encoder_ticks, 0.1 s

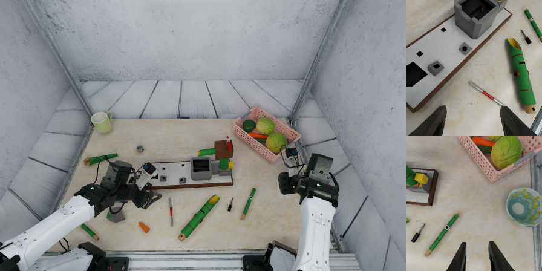R joints -25 55 52 -52 -20 -26, 250 -360 197, 64 7 -77, 12 -99 1, 26. L joints -26 62 38 -27 20 10, 235 124 133, 38 -57 -73, -72 -68 16, 66. Camera -127 -64 881, 65 0 -76, -1 -100 0
1763,2671,2636,1460,1821,1750,26,1750,2756,2481,1740,2274,2157,66

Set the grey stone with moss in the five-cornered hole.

1762,2680,2637,1479,1789,1729,26,1795,2737,2519,1569,2206,2327,66
